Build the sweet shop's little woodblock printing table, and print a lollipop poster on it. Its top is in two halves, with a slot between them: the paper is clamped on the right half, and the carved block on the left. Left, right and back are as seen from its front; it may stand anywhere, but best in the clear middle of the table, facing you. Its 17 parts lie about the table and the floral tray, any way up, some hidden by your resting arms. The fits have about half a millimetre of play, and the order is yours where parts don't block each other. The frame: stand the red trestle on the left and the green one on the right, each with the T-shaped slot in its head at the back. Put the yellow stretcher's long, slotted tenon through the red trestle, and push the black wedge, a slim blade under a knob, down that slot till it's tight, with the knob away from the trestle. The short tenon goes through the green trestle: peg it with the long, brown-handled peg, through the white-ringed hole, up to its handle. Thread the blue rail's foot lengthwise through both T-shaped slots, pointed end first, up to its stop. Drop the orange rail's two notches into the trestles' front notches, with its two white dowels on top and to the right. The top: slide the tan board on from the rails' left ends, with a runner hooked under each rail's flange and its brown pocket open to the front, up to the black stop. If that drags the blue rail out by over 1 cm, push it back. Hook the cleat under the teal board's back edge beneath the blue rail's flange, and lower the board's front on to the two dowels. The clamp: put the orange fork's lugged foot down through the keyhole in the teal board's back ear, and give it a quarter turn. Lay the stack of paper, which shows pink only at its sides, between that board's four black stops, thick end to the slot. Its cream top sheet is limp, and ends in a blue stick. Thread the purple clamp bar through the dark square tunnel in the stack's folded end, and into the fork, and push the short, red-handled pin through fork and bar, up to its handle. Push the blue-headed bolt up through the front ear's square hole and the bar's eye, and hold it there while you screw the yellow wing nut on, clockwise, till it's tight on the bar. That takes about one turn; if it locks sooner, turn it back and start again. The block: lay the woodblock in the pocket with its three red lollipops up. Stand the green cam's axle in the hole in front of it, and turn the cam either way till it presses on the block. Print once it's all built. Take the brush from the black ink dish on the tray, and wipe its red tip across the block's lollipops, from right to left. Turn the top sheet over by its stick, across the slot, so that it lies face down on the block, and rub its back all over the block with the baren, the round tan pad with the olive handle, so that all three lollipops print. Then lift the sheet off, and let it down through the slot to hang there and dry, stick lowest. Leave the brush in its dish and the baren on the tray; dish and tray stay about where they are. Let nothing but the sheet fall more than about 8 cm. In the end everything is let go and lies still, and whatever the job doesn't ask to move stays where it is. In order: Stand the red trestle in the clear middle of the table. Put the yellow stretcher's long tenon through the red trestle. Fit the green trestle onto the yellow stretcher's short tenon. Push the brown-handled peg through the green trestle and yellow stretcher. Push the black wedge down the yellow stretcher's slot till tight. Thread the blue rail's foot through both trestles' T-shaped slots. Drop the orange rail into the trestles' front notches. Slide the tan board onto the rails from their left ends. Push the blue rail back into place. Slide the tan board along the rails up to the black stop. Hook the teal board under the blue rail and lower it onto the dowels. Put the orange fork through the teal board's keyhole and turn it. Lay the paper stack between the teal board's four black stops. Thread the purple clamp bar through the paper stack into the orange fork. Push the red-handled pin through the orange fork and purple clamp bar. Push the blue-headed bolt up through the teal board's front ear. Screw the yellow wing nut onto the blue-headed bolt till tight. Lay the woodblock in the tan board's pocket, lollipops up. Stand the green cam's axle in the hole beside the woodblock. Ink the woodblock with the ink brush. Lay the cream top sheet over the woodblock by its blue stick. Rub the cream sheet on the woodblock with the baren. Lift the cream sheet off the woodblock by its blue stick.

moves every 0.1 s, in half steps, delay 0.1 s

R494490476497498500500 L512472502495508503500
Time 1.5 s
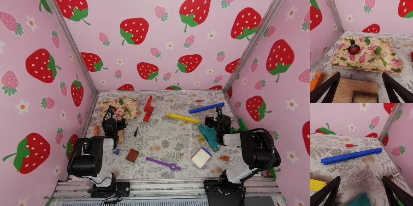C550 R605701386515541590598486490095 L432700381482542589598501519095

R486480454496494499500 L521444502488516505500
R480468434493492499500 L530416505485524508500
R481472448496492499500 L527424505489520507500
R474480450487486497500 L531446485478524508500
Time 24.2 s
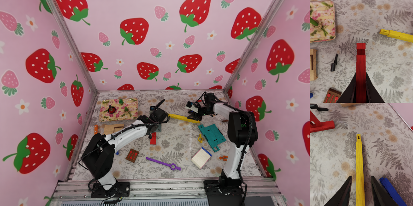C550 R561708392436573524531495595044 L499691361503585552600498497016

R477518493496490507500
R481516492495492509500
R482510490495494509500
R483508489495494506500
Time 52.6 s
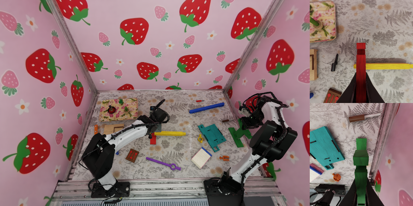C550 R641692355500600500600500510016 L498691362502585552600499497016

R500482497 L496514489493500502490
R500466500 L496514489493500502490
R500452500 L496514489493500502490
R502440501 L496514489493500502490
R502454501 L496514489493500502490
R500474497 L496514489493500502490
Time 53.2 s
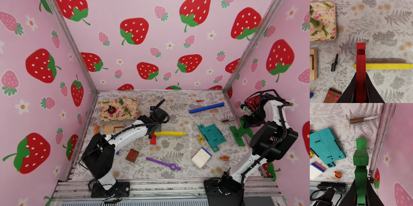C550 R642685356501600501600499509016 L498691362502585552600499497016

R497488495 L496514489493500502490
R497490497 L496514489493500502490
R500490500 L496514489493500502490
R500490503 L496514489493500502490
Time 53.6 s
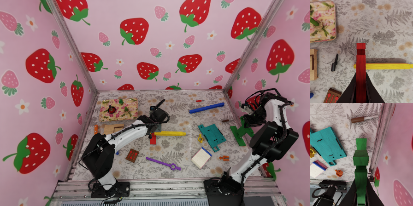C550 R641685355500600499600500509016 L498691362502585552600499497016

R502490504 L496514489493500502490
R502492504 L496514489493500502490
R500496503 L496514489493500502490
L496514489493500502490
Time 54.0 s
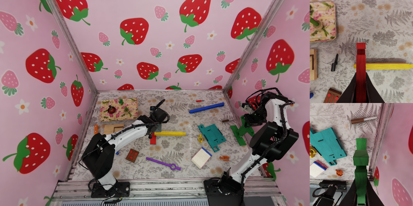C550 R641684355500600500600500509016 L498691362502585552600499497016

L496514489493500502490
L496514489493500502490
L496514489493500502490
L496514489493500502490
R480484512503500497490 L494512492494500500490
R459466523505500497490 L491510495494500498490
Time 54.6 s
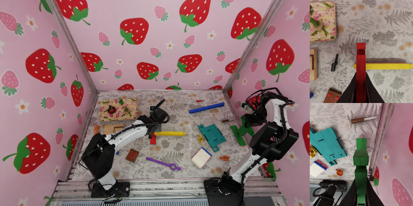C550 R641684355500600500600500509016 L498691362502585552600499497016

R443448530509502495490 L491508498495500496490
R448452524509502495490 L493506496497500495490
R443454518508506496490 L491504498496500492490
R437458515508510496490 L490504499498500490490
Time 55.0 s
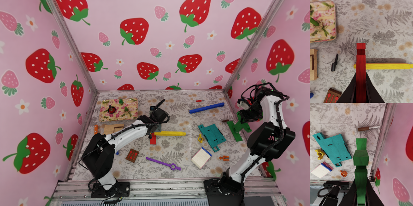C550 R633678360502600504599498510016 L498691362503585552600499497016

R425458521510510498490 L489502501498500490490
R441466518510508498490 L492502501498500490490
R443466515510508498490 L493502499498500493490
R437468515510510498490 L494502500498500493490
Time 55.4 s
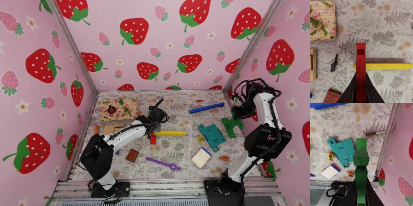C550 R622673363502600506600497509016 L498691362505585552600496497016

R425466518511510499490 L494502500498500493490
R437470515511508499490 L494502500498500493490
R437472512510510501490 L494502500498500493490
R436476511510512501490 L494502500
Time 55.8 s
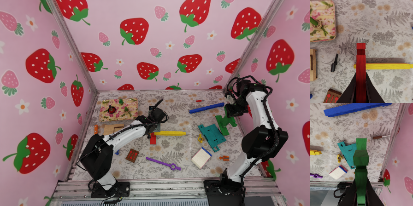C550 R611670365502600508600498508016 L497691362505585552600496497016

R423476511512512502490 L496502499
R437480510512508502490 L496502499
R437482507512510502490 L496502499
R434490504509512502490 L494502500
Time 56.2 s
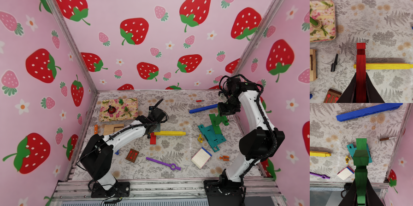C550 R599668366500599510600499506016 L497691362505585552600496497016

R421494504507512504490 L494502500
R435496503506508502490 L494502500
R438506500505510504490 L496502499
R436512498503510503490 L496502499
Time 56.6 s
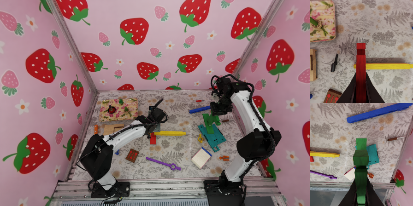C550 R587668365499599510600501504016 L497691362505585552600496497016

R424520497503510503490 L494502500
R438516500503508503490 L496502499
R442526501503508503490 L496502499
R443536499500510503490 L496502499
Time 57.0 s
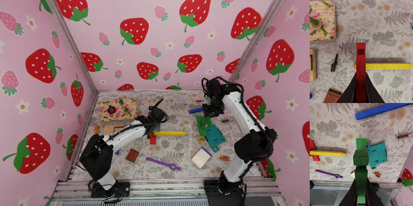C550 R576670363498600508600502502016 L497691362505585552600496497016

R433550496497510500490 L494502500
R444540498499506502490 L494502500
R453548500497506500490 L494502500
R465558502494508498490 L496502499
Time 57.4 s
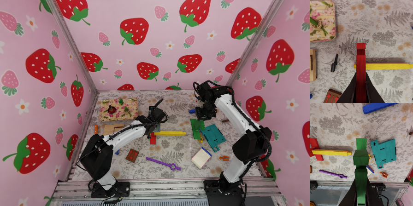C550 R567675360497600505600503501016 L497691362505585552600496497016

R467566499493506496490 L496502499
R467566499491504495490 L496502499
R472560500493504496490 L496502499
R482544506 L494502500
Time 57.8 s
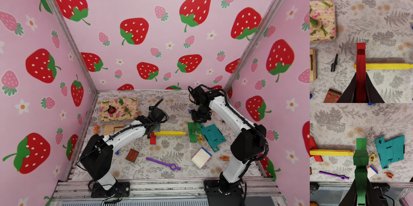C550 R563682359499600501600501499016 L497691362505585552600496497016

R485540506 L494502500
R485538506 L496502499
R485540503 L496502499
R485540503 L494502500
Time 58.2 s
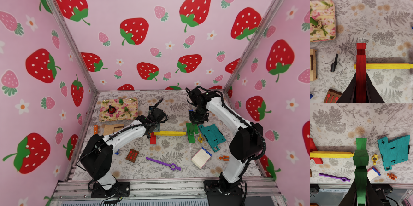C550 R562685359498600501600502498016 L497691362505585552600496497016

R485540503 L494502500
R485540503 L496502499
R487538502 L496502499
R489532504 L496502499
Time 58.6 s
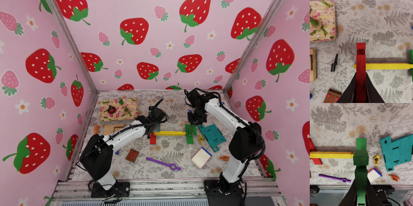C550 R560687359498600501600502497016 L497691362505585552600496497016

R495528503 L496502499
R495526503 L494502500
R496526502 L496502499
R497526500 L496502499
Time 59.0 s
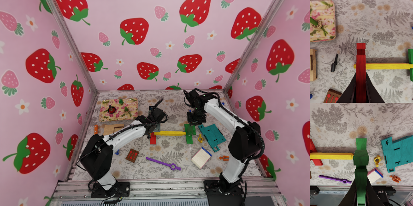C550 R560688359498600501600502497016 L497691362505585552600496497016

R497522500 L494502500
R497512500 L496502499
R499504502 L496502499
L496502499
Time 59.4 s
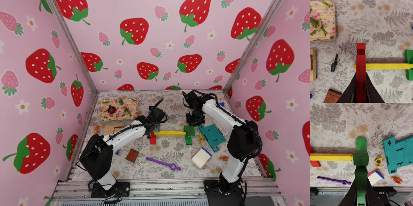C550 R559691360499600500600501497016 L497691362505585552600496497016

L494502500
L496502499
L496502499
L494502500
L494502500
L496502499
L496502499
L496502499
R496500499 L494502500
R490500497500500497490 L496502499
R485502496 L496502499
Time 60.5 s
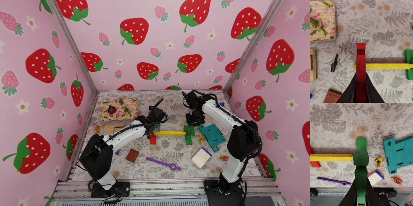C550 R559691360499600501600501497016 L497691362505585552600496497016

R483504496 L496502499
R487504497 L494502500
R494504500 L494502500
R497504503 L496502499
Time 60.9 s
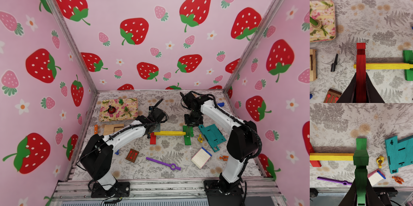C550 R557691359500600501600500498016 L497691362505585552600496497016

R497504503 L496502499
R497504503 L494502500
R497504503 L496502499
L496502499
L496502499
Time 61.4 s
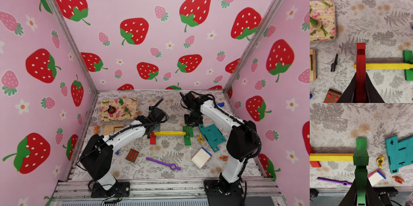C550 R557692359500600500600500497016 L497691362505585552600496497016

R497498503 L494502500
R499496502 L496502499
R499496502 L496502499
R499496502 L496502499
R499496502 L496502499
R499496502 L494502500
L496502499
L496502499
L496502499
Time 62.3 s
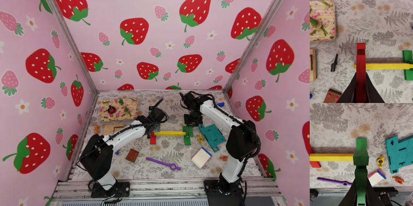C550 R556692359500600500600500497016 L497691362505585552600496497016

L494502500
R494498500 L494502500
R489498501 L496502499
R486498501 L496502499
R486502498 L496502499
R493502496 L494502500
R495502496 L496502499
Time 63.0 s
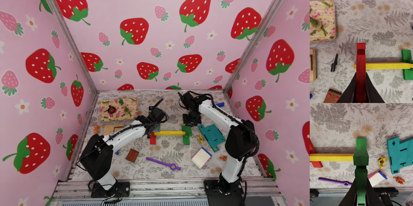C550 R554691359501600501600499498016 L497691362505585552600496497016

L496502499
L496502499
L496502499
L496502499
L496502499
L494502500
L494502500
L496502499
L496502499
L494502500
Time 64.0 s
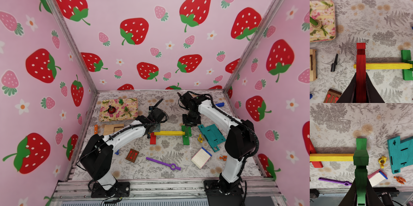C550 R554691359501600501600499497016 L497691362505585552600496497016

L496502499
R493500499 L496502499
R487500500 L496502499
R489500501 L494502500
R485500503 L496502499
R485498503 L496502499
R487498502 L496502499
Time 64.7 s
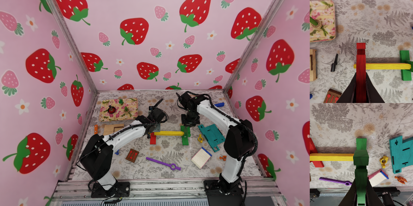C550 R552692359501600500600499498016 L497691362505585552600496497016

R487498502 L496502499
R487498502 L496502499
R489500504 L496502499
R492500504 L496502499
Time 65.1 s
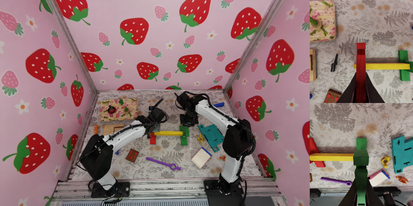C550 R550691359501600500600499498016 L497691362505585552600496497016

R495500503 L496502499
R495498503 L496502499
R495498503 L496502499
R495498503 L496502499
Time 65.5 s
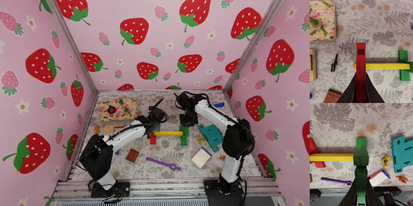C550 R550691359501600500600499497016 L497691362505585552600496497016

R496500505 L496502499
R496500505 L496502499
R497500503 L496502499
R497500503 L496502499
R496500502 L496502499
R496500502 L496502499
L496502499
L496502499
R497500500 L503502500498502496490
R496502502500500506490 L508502499
R496502502 L507500498
R495504503499500507490 L511500499500502497490
R492504504501500508490 L514502499
R492504504501500508490 L518502500500504500490
R492504504501500508490 L520502501
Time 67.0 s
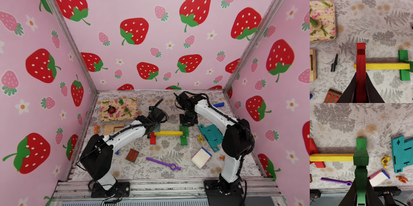C550 R550691359502600500600498497016 L498691362505586552600497496016

R492504504501500508490 L517500501
R492504504501500508490 L516500500
R492502504501500508490 L514500502
R492500504501500508490 L514500502
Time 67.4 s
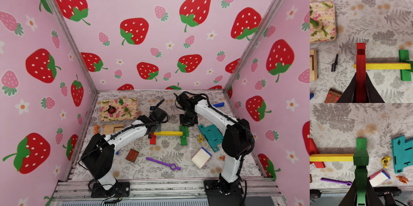C550 R550692359501600500600499497016 L498691362503586552600499496016

R490500502501500508490 L513500500500502494490
R490500502502500507490 L514500502500502494490
R490500502 L513500500500502494490
R490500502 L513500500500502494490
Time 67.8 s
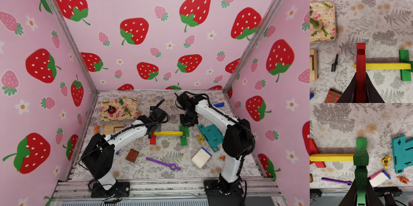C550 R550692359500600500600500496016 L498691362503586552600499496016

R490500502 L513500500500502494490
R490500502 L513500500500502494490
R490500502 L513500500500502494490
R490500502 L513500500500502494490
R490500502 L513500500500502494490
R496500502500500503490 L507502501500500497490
R500502500499500502490 L502502501
R503502500 L497502500500500500490
R502502501500500500530
R502502501498500499530
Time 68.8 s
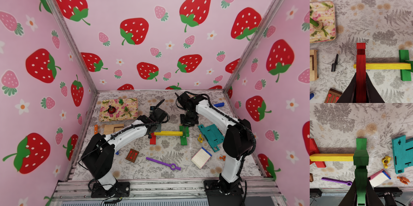C550 R549692359497600500600503496021 L498691362503586552600499496016

R508502499500500494523
R535502490495502481500 L501504498
R535502490495502481500
R535502490495502481500
R535502490495502481500
R535502490495502481500
R531502492497502482500
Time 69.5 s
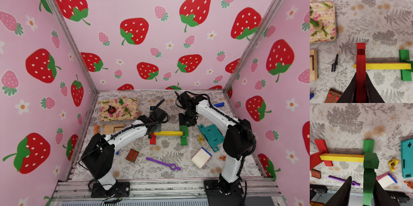C550 R547692360492600501600508497045 L498691362503586552600499496016

R528502492497500485500
R521504494498500487500
R515504497498500490500
R510504498
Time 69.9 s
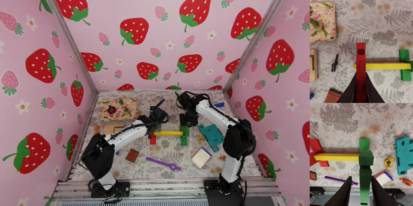C550 R550692359497600500600503497045 L498691362503586552600499496016

R504504501
R500506500
R500506500
hold
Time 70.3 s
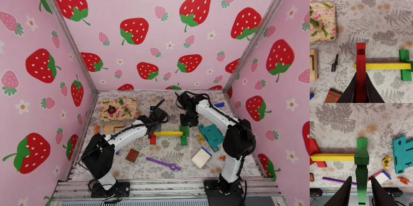C550 R550692359499600500600501496045 L498691362503586552600499496016

hold
hold
R498470499
R498440499
R515424513507510498491
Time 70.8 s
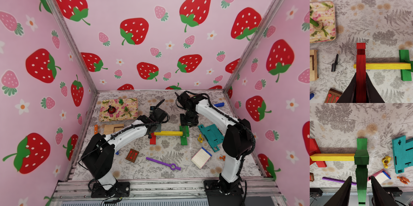C550 R550689360499600501600501496045 L498691362503586552600499496016

R533426520511518493491
R559448526515530489495
R577458536519540484500
R563472527516532487500
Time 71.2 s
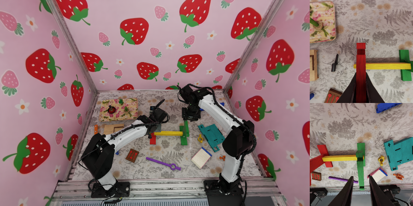C550 R554680365502600507599499487037 L498691362503586552600499496016

R564468530520534488500
R567466533526536488500
R580464539530544486500
R592464543536548486500
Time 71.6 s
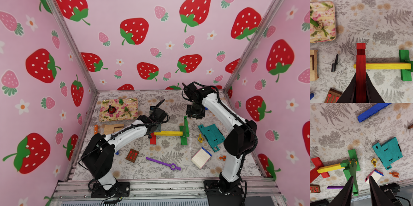C550 R564678369511599513595493471037 L498691362503586552600499496016

R594474540535550483500
R594486537535550483500
R593496539535550480500
R594500540535550480500
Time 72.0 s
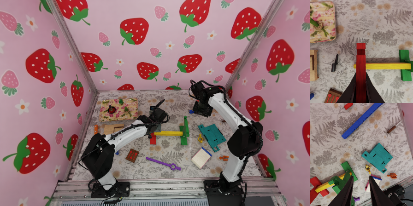C550 R577678374524595520585489449037 L498691362503586552600499496016

R593506542537550481500
R594510540537550481500
R572504532531538485500
R569506532531536485500
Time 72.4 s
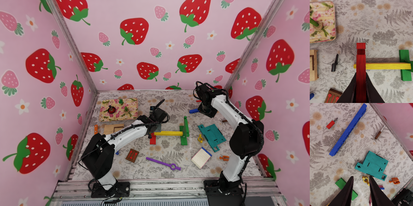C550 R590683378538590522571487431037 L498691362503586552600499496016

R571514531531536485500
R567520525526534485500
R573528525526536485500
R573536528525536482500
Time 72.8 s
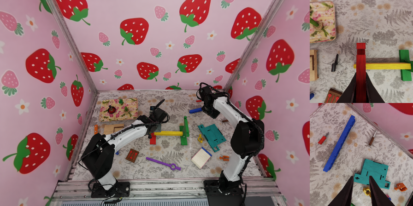C550 R599686381547585525559491420037 L498691362503586552600499496016

R574548523523536482500
R577556520520536483500
R575556519521534484500
R574554518523534482500
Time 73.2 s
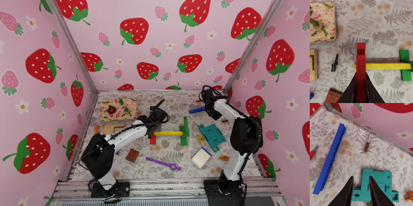C550 R609696383556580521545492411037 L498691362503586552600499496016

R561540515520526486500
R552534513519524487500
R546528510517520489500
R543528508515518489500
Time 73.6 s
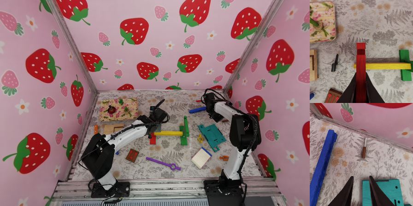C550 R616703384561576519535495406037 L498691362503586552600499496016

R540528502512516489500
R534524500511514491500
R531518500509514492500
R528516500508512491500
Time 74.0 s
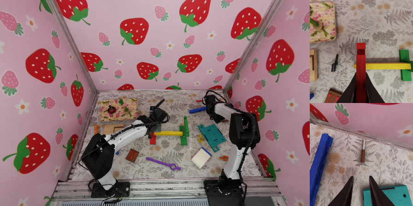C550 R619707385564575518530497405037 L498691362503586552600499496016

R528516498506512492500
R527514496506512492500
R527514496506512492500
R525512495506510492500
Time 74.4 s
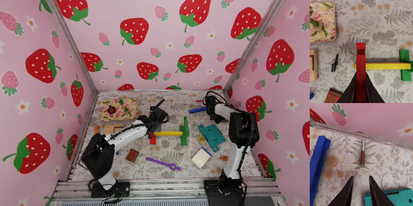C550 R621709385565574517527498404037 L498691362503586552600499496016

R521510494504508493500
R516506493504506493500
R515502494502506494500
R515502494502506494500
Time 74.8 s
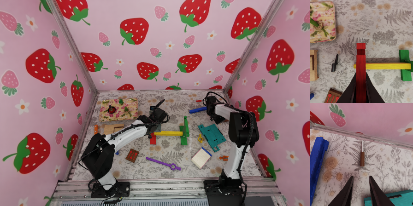C550 R622710385566573517526499403037 L498691362503586552600499496016

R515502494502506494500
R512504495502504494500
R508502496
R504500498
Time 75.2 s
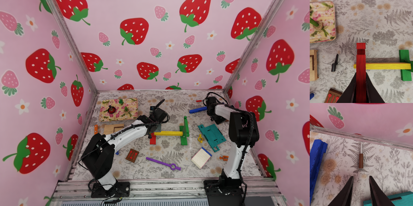C550 R624710384568571516524499403037 L498691362503586552600499496016

hold
hold
hold
hold
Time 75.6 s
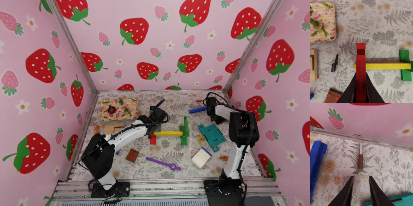C550 R624710384569571516524500403037 L498691362503586552600499496016

hold
R515516504
R526530509
R531536510
R528536510
R518526513
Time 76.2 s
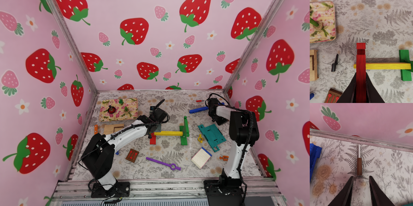C550 R629715384570570514521499402037 L498691362503586552600499496016

R513520516502494504500
R510518516502494504500
R505516512499494504500
R504518511499494504500
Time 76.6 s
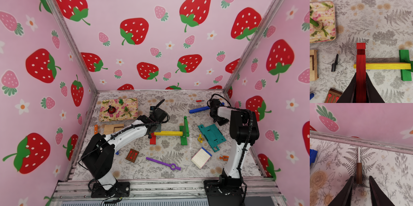C550 R632717386570570515521500402037 L498691362503586552600499496016

R501520511499494504500
R504520511499494504500
R502520510498494506500
R499516507498494506500
